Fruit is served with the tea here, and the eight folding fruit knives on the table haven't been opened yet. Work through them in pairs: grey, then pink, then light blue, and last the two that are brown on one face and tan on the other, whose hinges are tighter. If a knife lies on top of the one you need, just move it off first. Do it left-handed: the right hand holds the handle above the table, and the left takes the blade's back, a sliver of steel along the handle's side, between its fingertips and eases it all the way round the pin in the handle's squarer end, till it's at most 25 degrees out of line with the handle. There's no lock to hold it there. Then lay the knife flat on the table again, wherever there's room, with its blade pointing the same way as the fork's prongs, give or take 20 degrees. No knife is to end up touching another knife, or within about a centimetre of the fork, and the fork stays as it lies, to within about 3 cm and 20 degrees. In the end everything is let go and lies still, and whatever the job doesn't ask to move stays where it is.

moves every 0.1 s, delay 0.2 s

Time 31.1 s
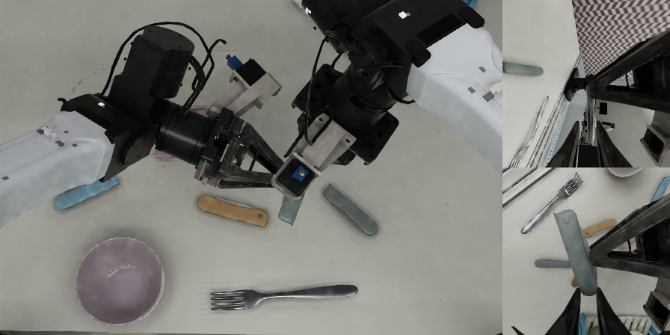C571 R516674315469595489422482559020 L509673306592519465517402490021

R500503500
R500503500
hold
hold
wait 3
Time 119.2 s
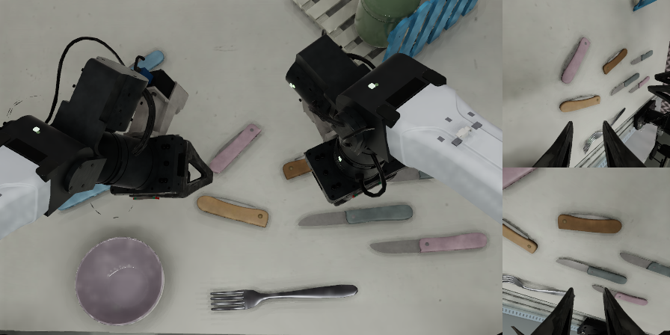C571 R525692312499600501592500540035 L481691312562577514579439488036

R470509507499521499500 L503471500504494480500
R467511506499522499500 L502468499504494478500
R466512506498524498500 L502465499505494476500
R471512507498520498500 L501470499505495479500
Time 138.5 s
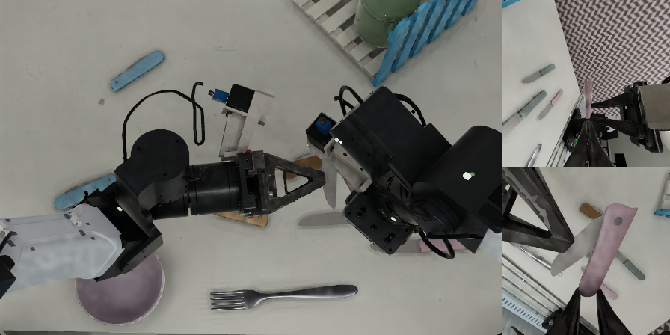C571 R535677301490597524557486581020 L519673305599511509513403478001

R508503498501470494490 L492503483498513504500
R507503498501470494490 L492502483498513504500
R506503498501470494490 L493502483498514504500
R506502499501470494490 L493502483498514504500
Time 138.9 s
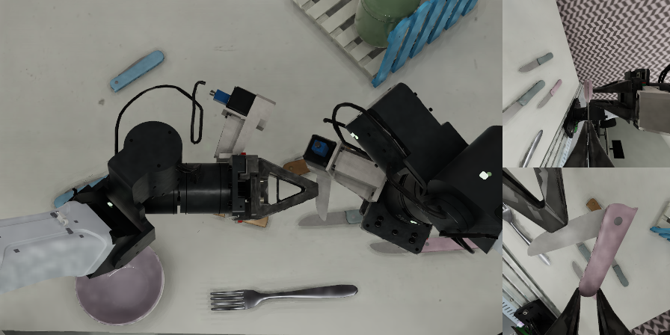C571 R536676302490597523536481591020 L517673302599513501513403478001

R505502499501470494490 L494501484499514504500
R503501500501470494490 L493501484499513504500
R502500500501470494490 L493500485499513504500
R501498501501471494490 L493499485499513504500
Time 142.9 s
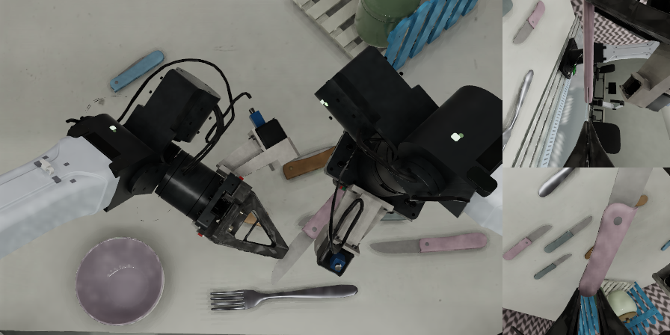C571 R528671307489597524412479544020 L507672284582524448514404477001

R501502497 L500498500499500500520
R501502498 L500498500499500500515
hold
L498501498
L498501498
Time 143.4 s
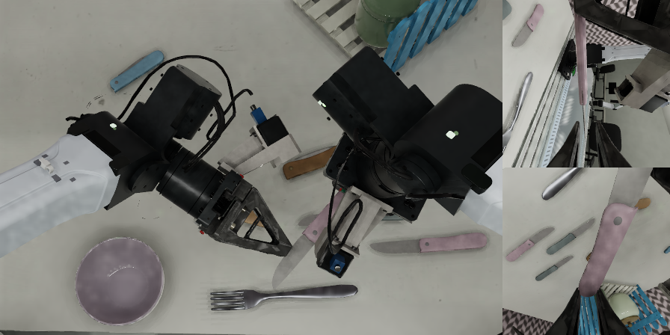C571 R528672306490597521412481544020 L508671285582524448513404476020

L498501498
L498501498
L493500501
L488499504
R501503499499505500490 L481497508
R501508497497509501490 L474497510496500501500
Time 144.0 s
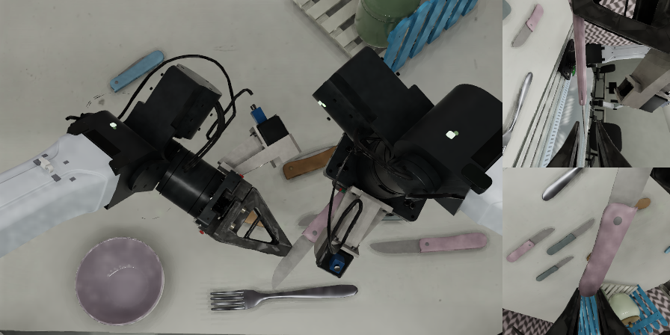C571 R528672306490597521413481545020 L507670287582525449512404474020

R501515493494515500490 L474502509499500505516
R501522490492519500490 L475507506502500508516
R500528487490522499490 L474513509507499513509
R499531486490523499490 L472519516511498517500
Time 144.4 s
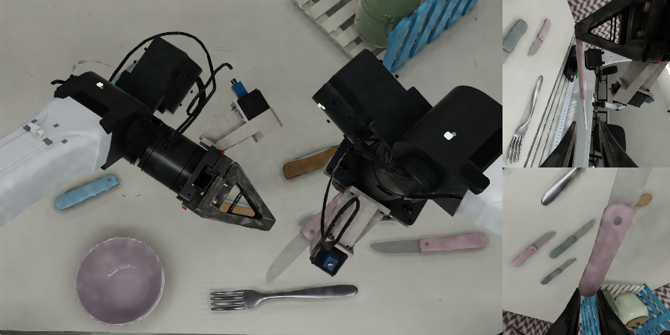C571 R529674304492598519418483555020 L502669293583527451513405470035

R498531487491523500490 L468523524513497520500
R498531487492523500490 L466526526513498521500
R498523491494518500490 L471524517509499518500
R497524491494517500490 L471525517507499519500
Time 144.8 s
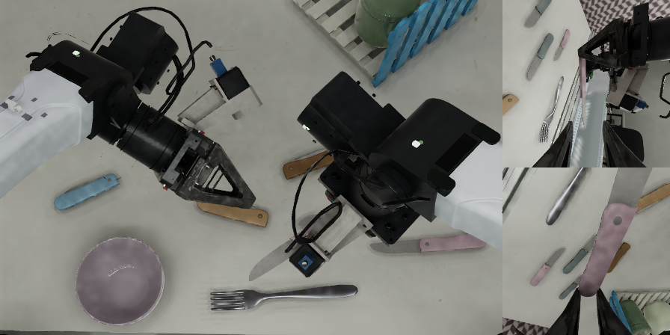C571 R529683300497599511432490573020 L496671302581544461525414455036

R497526492495518499490 L469525518507500519500
R498525491495516499490 L471522520506499517500
R498527491495516499490 L468522522507500518500
R498528492495517499490 L467523522506500519500
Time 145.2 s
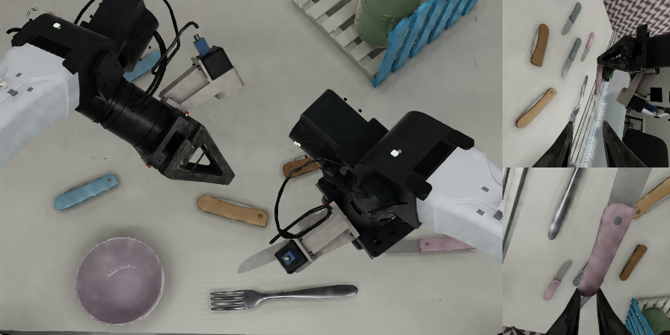C571 R529690298500600506445495583020 L489676311575559469536425445036

R498528492495516499490 L468522521506500518500
R498526494496514498490 L466523522506500519500
R497522495497512499490 L465524522505501520500
R497519496497510499490 L466523522505501519500
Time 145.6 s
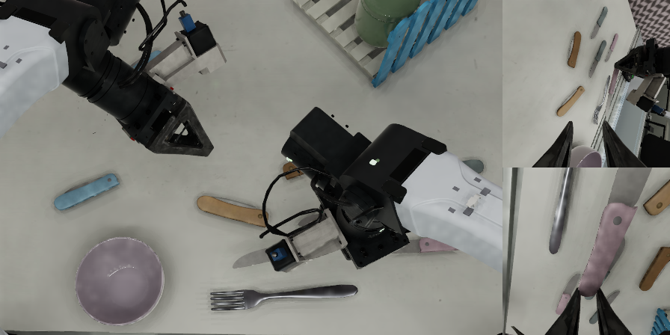C571 R530698296503600501458501591020 L482680321566571477546437437036

R498520496498507500490 L465524523504501519500
R499522497498504500490 L463524522504501520500
R500522497 L465523521503501520500
R499519498 L464524522503501521500
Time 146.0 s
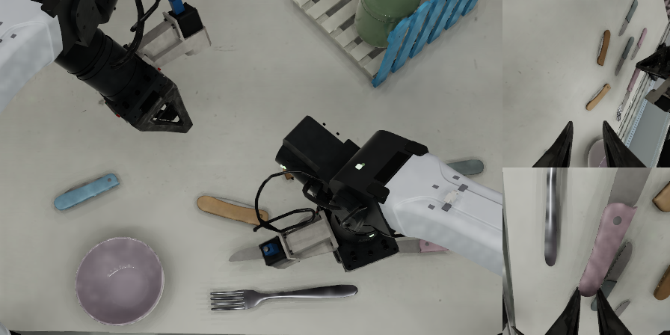C571 R529703295504600499466502594020 L475685331555582485554451431036

R498515499 L463525522503502521500
R498512499 L465524520502501520500
R499510499 L464525520502501521500
R500509498 L464524519502502522500
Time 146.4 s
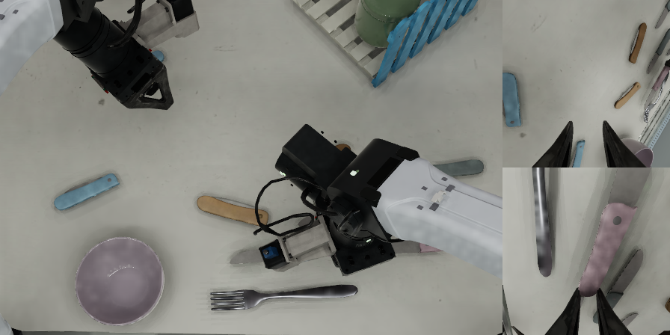C571 R529708295504600499467502594020 L467690342541591492559467426036

R501508497 L467522517502502520500
R501507497 L469521513501501520500
R502506496 L471520510500501519500
R502505496 L474518509499501517500
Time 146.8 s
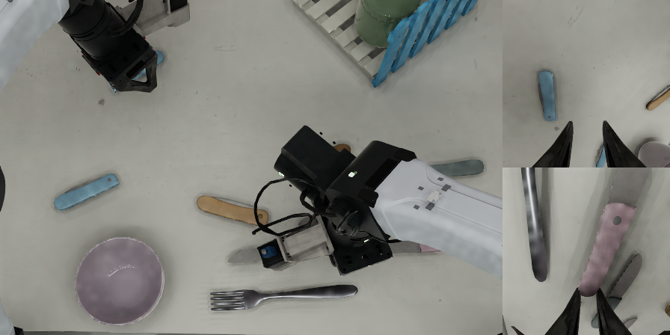C571 R529709296503600500467501594020 L460696350524597498562483423036

R502505496 L477517506499500515500
R502505496 L480515503498500513500
R502505496 L483512498497499510500
R502505496 L486511498497499510500
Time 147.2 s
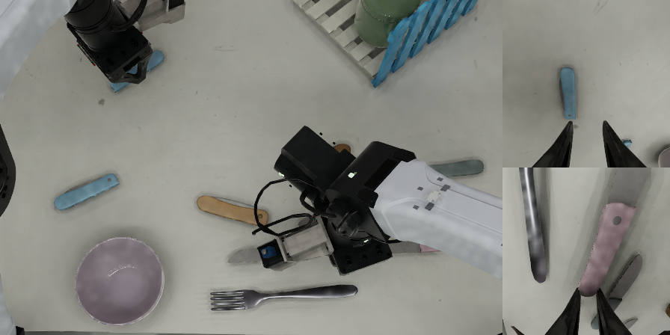C571 R528709296503600500467501594020 L456699354514599500562491422036

R502505496 L486511497497500509500
R502504496 L486511498497500510500
R501502498 L486512498497500510500
L486512498497499510500
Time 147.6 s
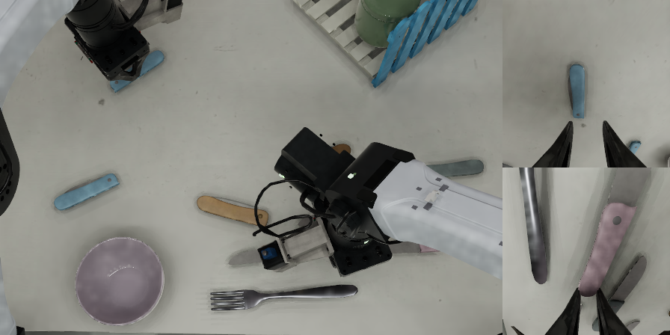C571 R529710295504600498467503594020 L454700356509600502562496421036

L487511496497499508500
L489509494496499507500
L491508493496499505500
L492507493496499505500
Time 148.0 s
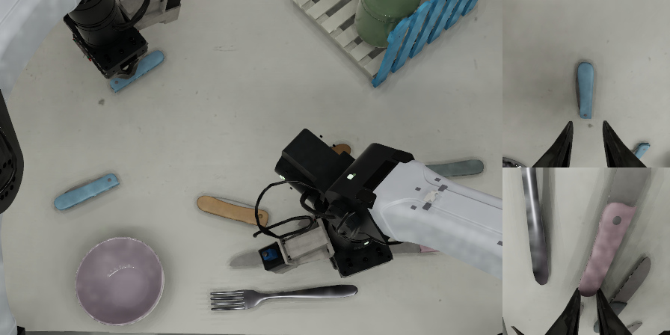C571 R529710295504600498467503594020 L452701358504600503561499421036

L492507492496499504500
L493507492496499504500
L493507492496498504500
L493507492496498504500
L493507492496498504500
L493507492496498504500
L493507492496498504500
L494507492496498504500
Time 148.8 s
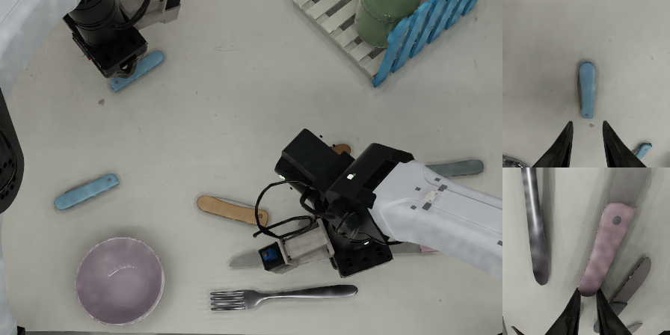C571 R529710295504600498467503594020 L452701358504600503561500421036

L495507493496499503500
L496505493497499502500
L497503494497499501500
L498502494
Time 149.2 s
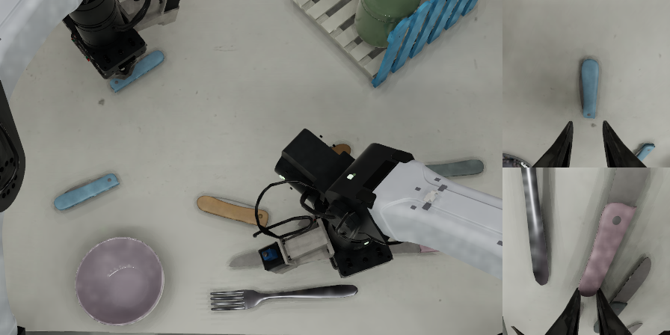C571 R529710295504600498467503594020 L451702358501600502561501421036

L498502494
L498502494
L498502495
L498502495
L498502495
L498502495
L499502495
L499502495
L499502496
L499502497
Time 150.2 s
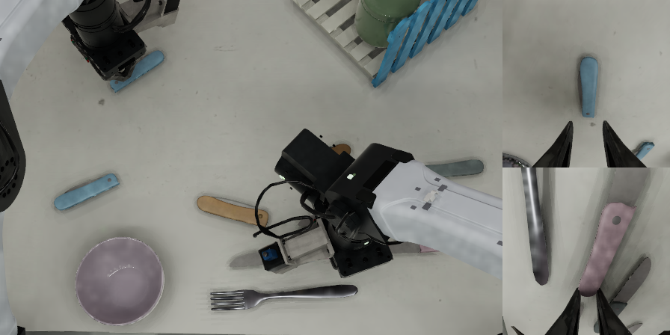C571 R529710295504600498467503594020 L451702357501600501562500421036

L499502497
L499502497
L499502497
L499502497
L500502497
L500502497
L500502498
L499502498
L499502498
L500502498
L500502498
R500500500500500500517 L498509498
R500499500500500500517 L496517498
R500499500500500500515 L497521499
R500498500 L500520502
R500492500 L500515505503500499500
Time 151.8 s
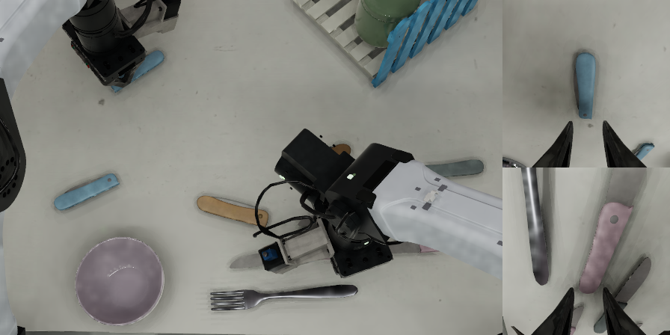C571 R529710295504600498467503594035 L450706355500600498562498422036

R500486500 L500512505503500499500
R500481500 L500507505503500499500
R499479500 L500503506503500499500
R500479500 L500501505
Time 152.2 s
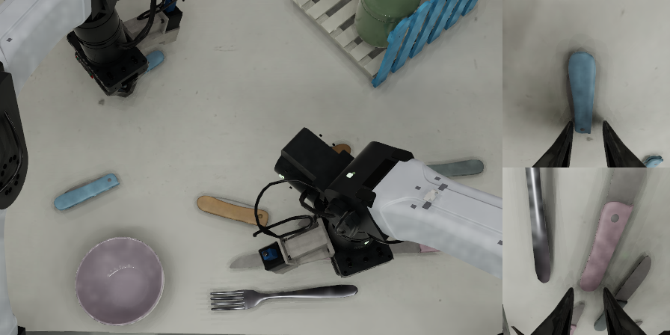C571 R529709295505600497467504594035 L450711355500600498562498422036

R501480499 L500501503
R501481499 L499501502
R501482499 L499501502
R500482500
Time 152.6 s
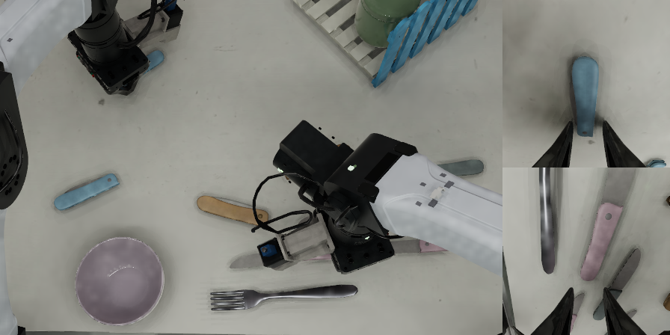C571 R529705295505600497467505594035 L450711356501600499562499422036

R499482501
R499485500
R500488500
R500491500
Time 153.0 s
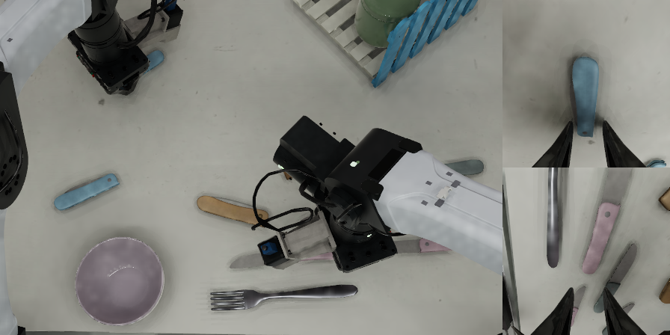C571 R529702295505600497467505594035 L450711356501600500562499422036

R500491500
R499491501
R499491501502500502500
R499491501502500502500
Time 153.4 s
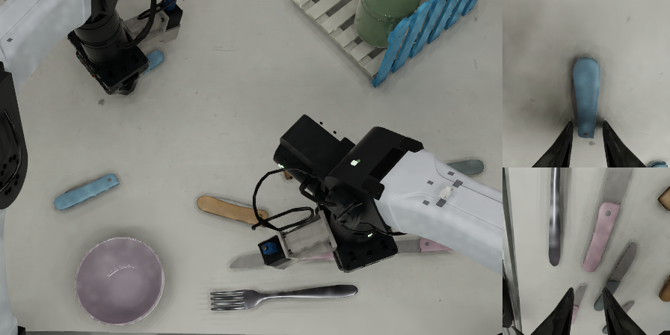C571 R529702294506600496467505594035 L450711356501600500562499422036

R499491501502500502500
R498491501502500502500
R498491501502500502500
R498491501502500502500
R498492501502500502500
R498492502502500502500
R499492502502500502500
R499494501
R499494501
R499494501
R499495501
R499495501
R499495501
R499495501
R499495501
R499495501
R500496501
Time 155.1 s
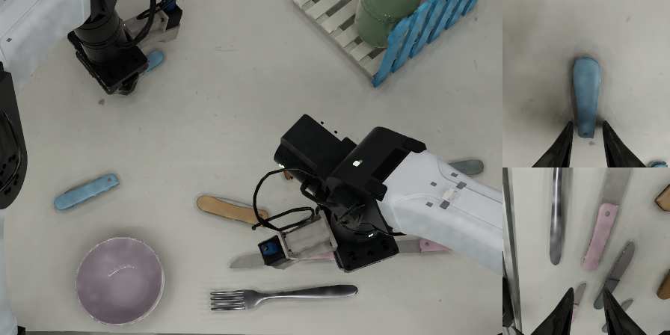C571 R529701294505600497467504594035 L450711356501600500562499422036

hold
hold
hold
L500500500500500500465
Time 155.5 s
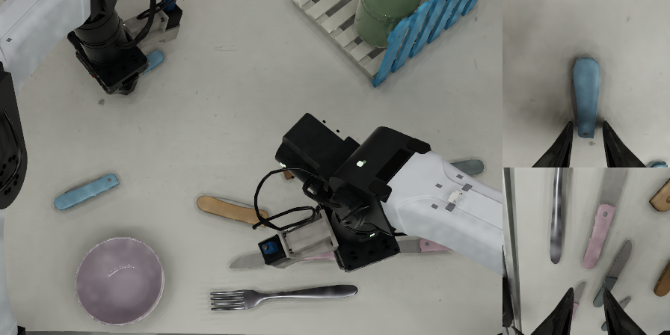C571 R529700294504600498467503594035 L450711356501600500562499422036

L500500500500500500465
L502500498499500499481
L502500498499501500481
L503500498499501500481
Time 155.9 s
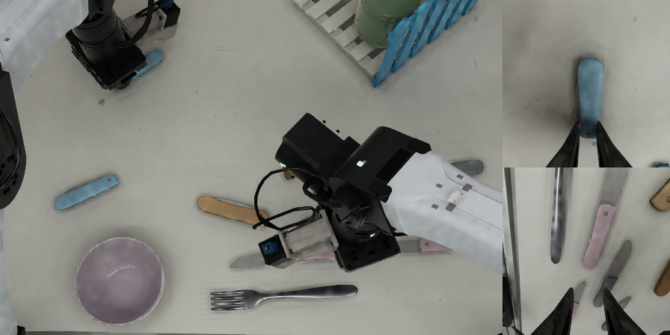C571 R529700295504600498467503594035 L449711356501600500563499422020

L503500498
L503494498
L503488498
L503473498
L503458498
L513453492501503499490
L522455484502506499490
L530464472501508499490
L538470466502510499490
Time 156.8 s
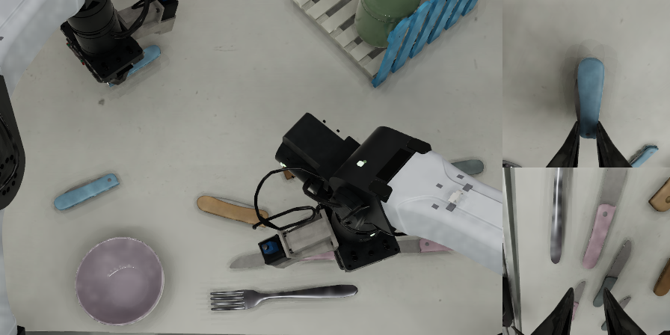C571 R529700295504600498467503594035 L449703355500600499562499422020

L539477465501509499490
L538483467502508499490
L537486470503506499490
L536488472503505499490
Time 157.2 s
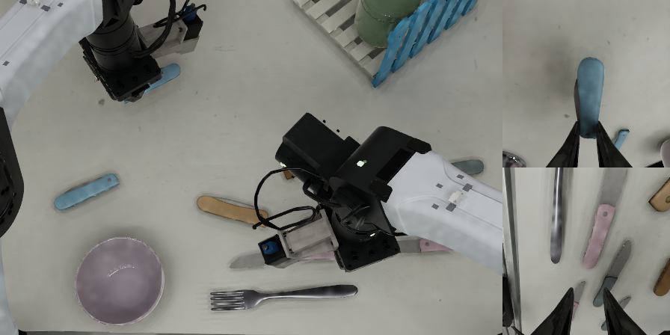C571 R529700295504600498467503594035 L459699344500600497553498415020

L537492474504505498490
L538497475505506498490
L535500476505505498490
L533502481505505497490
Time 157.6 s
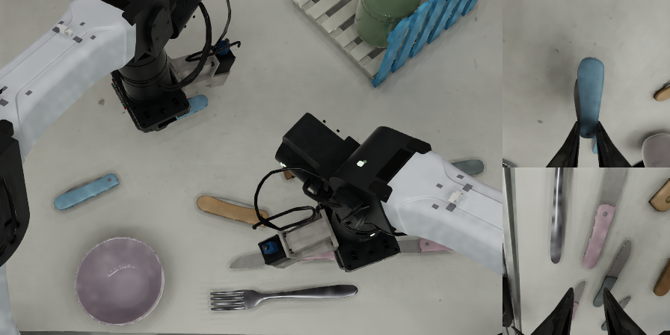C571 R529700295504600498467503594035 L468700333498600495547497412020

L528502488505504496490
L523500494505503496490
L518501499505502496490
L515501502505501496490
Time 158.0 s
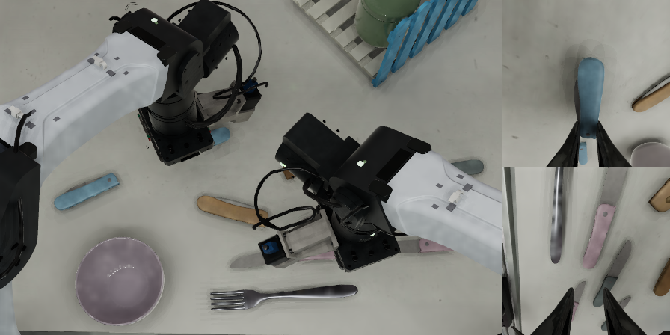C571 R529700295504600498467503594035 L474705326497600495542497409020

L513502502505500497490
L512501503504500497490
L513499503504501497490
L512499503504501497490
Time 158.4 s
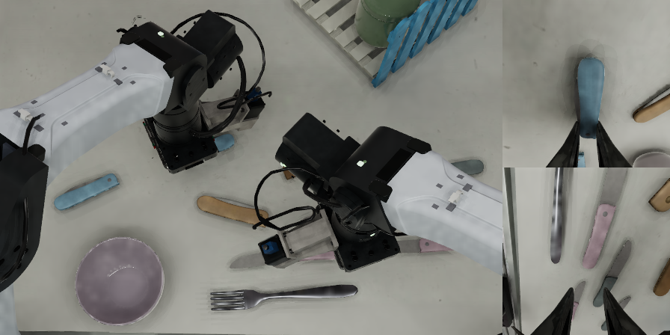C571 R529700295504600498467503594035 L474708326498600497542498409020

L511501501503501498490
L511502501502501498490
L511500501502501498490
L511501501
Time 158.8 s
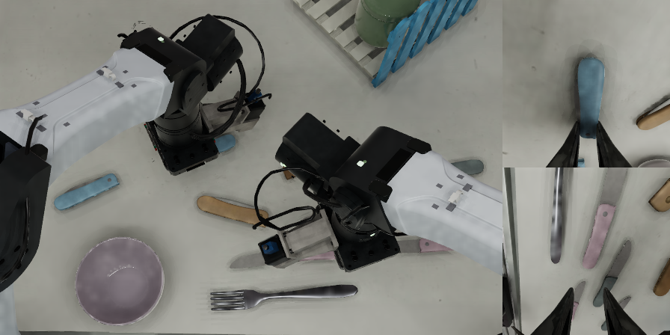C571 R529700295504600498467503594035 L475710326499600498542499409020

L510501500
L510500499
L510499499
L509499499
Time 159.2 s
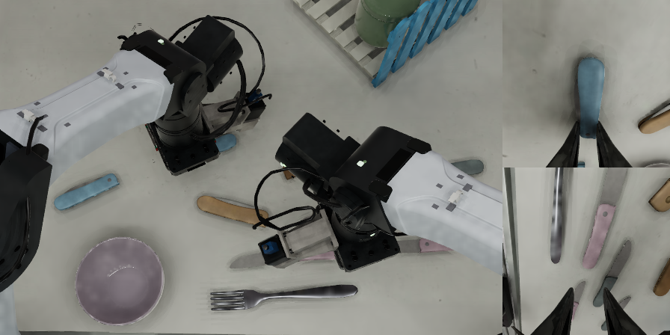C571 R529700295504600498467503594036 L475710326500600499542499409020

L509499499
L509498499
L509498499
L510498499
L509498499
L509498499
L509498499
L509498499
L509498499
L509498499
L507498500
L505498502
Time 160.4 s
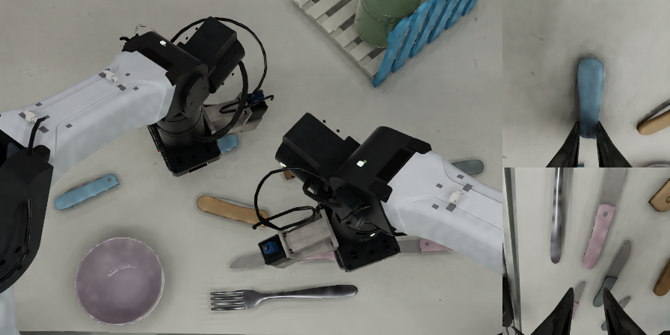C571 R529700295504600498467503594036 L476710326500600499541499409020

L504498503
L504498503
L504498503
L504498503
L503499502
L502499501
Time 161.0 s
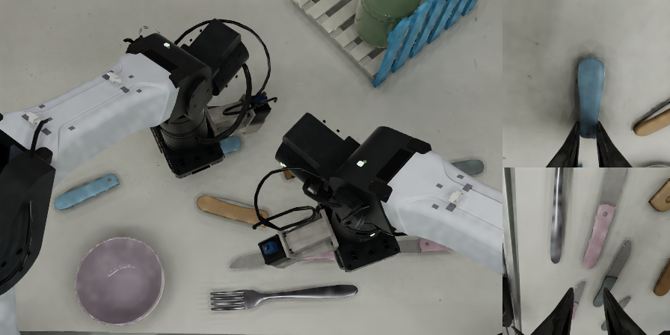C571 R529700295504600498467503594036 L477710326500600499541500409020

hold
hold
L501500500500500500517
L501499500500500500517
L501499500500500500515
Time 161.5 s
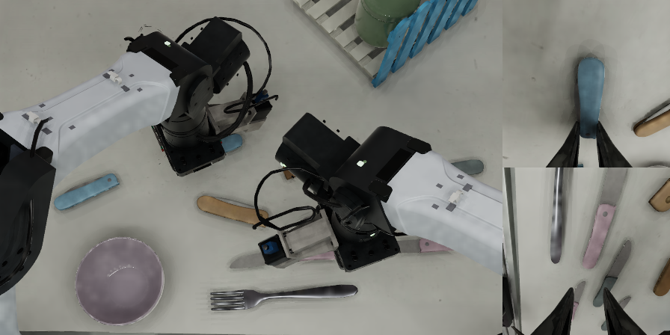C571 R529700295504600498467503594036 L477710326500600500541500409021

L501498500
L500493499
L500487499
L500474499
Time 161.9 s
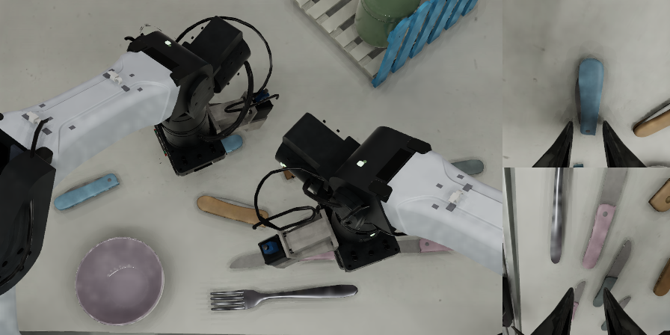C571 R529700295504600498467503594036 L478710326500600500541500409036

L499463498
L500467501500496496500
L500476503499492493500
L501483509499486488500
